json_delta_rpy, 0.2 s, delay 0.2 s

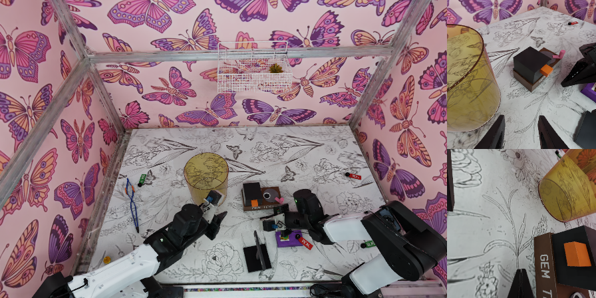R 243 -69 48, 29 78 -55, 84 7 54, 0. L 234 87 143, 67 -58 -47, -66 -75 0, 36. Camera -117 66 887, 64 0 -77, -2 -100 -2

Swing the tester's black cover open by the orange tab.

{"right": {"position": {"x": 3.4, "y": 1.1, "z": -4.6}, "rotation": {"roll": 0.2, "pitch": -0.4, "yaw": 0.9}}, "left": {"grip": 0.40}}
